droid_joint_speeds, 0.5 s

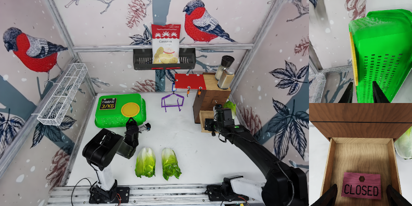R joints 8 69 48 -27 9 10, 338 -283 152, 67 -6 -74, -9 -100 0, 79. L joints -25 103 27 62 -35 83, 403 219 99, 96 18 -20, -21 -1 -98, 29. Camera -130 67 884, 66 0 -75, -2 -100 -1

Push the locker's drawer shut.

[0.03, -0.07, 0.16, -0.32, 0.03, 0.03, 0.16, 0.06, 0.10, 0.11, 0.00, 0.03, 0.00, 0.70]
